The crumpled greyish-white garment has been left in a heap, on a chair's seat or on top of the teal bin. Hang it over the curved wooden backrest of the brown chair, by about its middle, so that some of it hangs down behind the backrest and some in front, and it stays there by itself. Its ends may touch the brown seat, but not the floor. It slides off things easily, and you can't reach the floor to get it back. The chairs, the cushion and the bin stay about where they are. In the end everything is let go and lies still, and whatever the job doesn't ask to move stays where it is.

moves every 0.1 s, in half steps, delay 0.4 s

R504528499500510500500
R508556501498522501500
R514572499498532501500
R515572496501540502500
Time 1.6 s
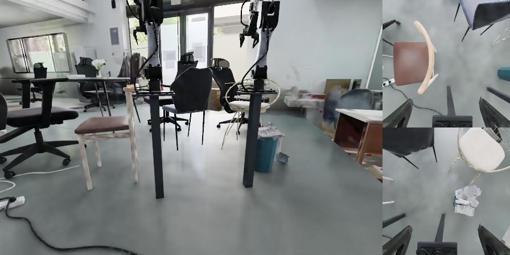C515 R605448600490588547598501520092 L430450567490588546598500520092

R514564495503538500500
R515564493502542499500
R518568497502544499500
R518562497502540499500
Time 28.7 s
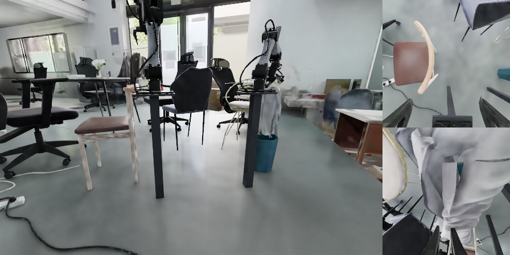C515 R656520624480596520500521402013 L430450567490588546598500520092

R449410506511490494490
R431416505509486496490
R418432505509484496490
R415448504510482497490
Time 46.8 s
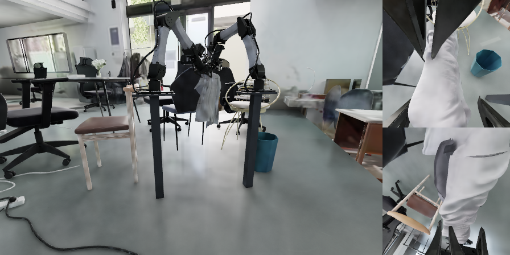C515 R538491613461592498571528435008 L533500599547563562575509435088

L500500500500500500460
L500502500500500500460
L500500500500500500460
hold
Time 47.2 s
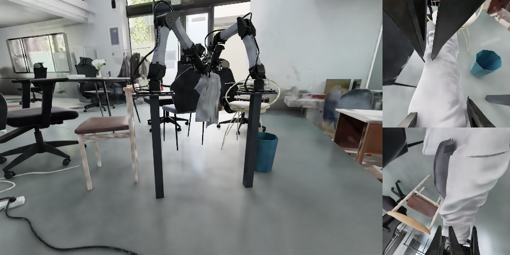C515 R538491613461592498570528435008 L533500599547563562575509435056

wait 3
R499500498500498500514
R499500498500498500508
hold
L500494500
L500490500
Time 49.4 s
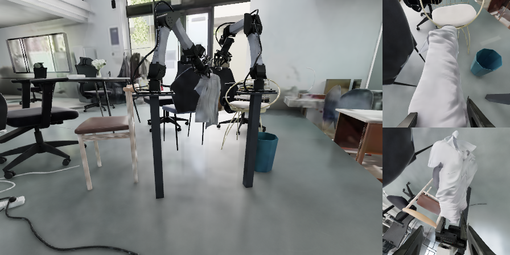C515 R555476614455589503561533428065 L533501599546564562575509434056

R526484488497504510505 L452428489508482504490
R516490491498502507500 L463446498508484504490
R507496492 L464444500510484503490
R500502493 L460442498508482504490
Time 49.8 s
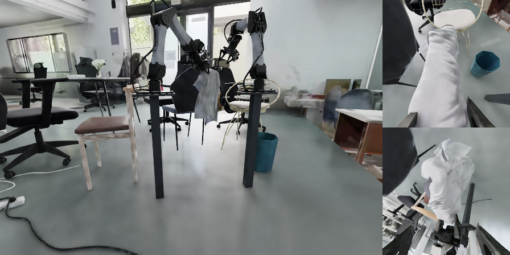C515 R566471613449586504553535423089 L530492597546562563576510435056

R501504494 L454426495509480506490
R501504494 L465430504511482502490
R501502494 L466420508514480499490
R499502496 L458422504512480503490
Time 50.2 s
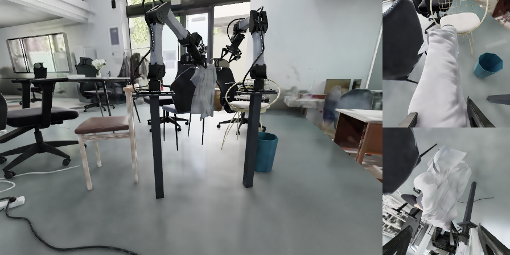C515 R569469612447584505551537422091 L525483594542561567579513440056

L447418500512478506490
L460430508512480503490
L457426510515478503490
L451428505512476506490
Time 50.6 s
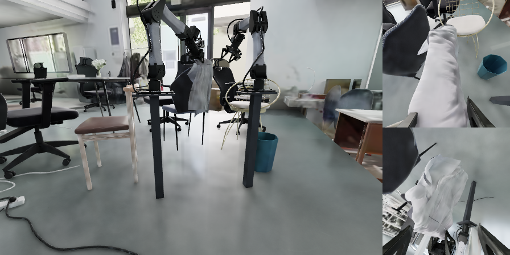C515 R569470612446584504551537422091 L519474592537560571582516445056

L440422501513474507490
L452432506514478505490
L449428509515476503490
L442432507513474507490
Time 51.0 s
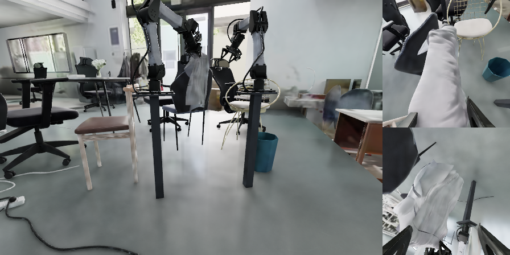C515 R569470612446584504551536422091 L513464591530558575585519451056

L432428504513472510490
L446438506512476506490
L444434505513476507490
L438434502513474510490
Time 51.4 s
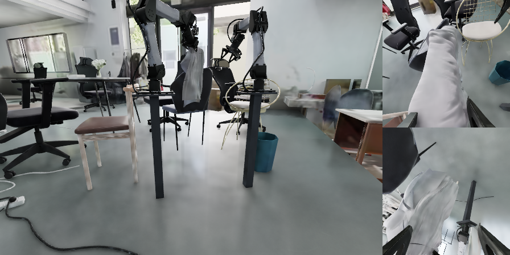C515 R569470612446584504551537422091 L506455589523556580588524459056

L430428501514470512490
L445438504513476507490
L442436504513474510490
L436436501511474511490
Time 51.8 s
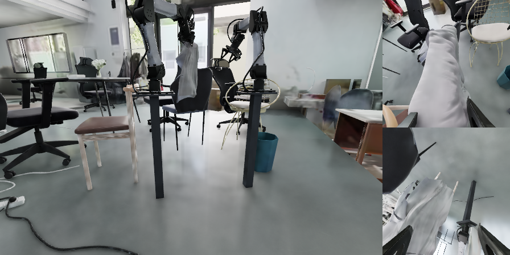C515 R569470612446584504551537422091 L498446589514553584590528468056

L427430500513470513490
L442444504511476511490
L446446501513476513490
L446450501508478514490
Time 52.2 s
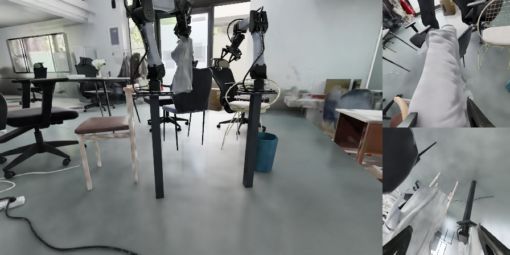C515 R569470612446584504551537422091 L491437588504550587592532478056

L444450500508478514490
L450452503510478513490
L460466503507480512490
L465476504503482513490
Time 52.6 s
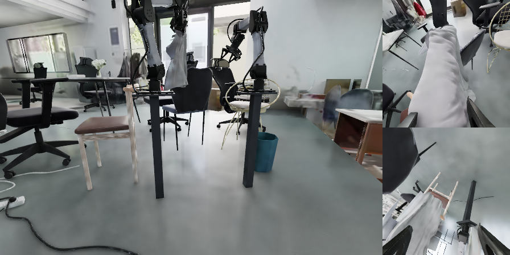C515 R569470612446584504551537422091 L483428587494546589593535488056

L468480504501484512490
L473482508503486510490
L477488510501486512490
L480492510498488511490
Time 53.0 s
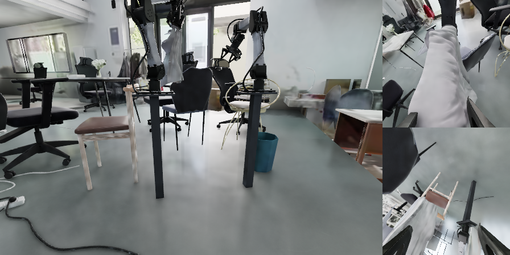C515 R569470612446584504551537422091 L477421586487542590593538496056

L479490511500488510490
L481492512500488510490
L486498511498490511490
L490500513497490510490
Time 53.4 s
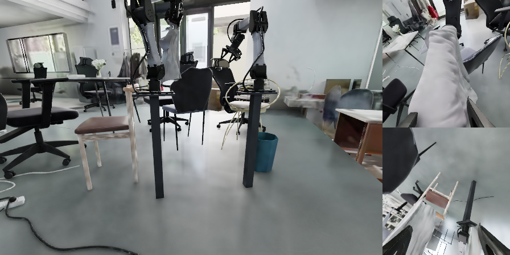C515 R569470612446584504551537422091 L474418585484540590592539500056

L491504512497490510490
L493506513497490510490
L493506513499492508490
L493506513499492508490
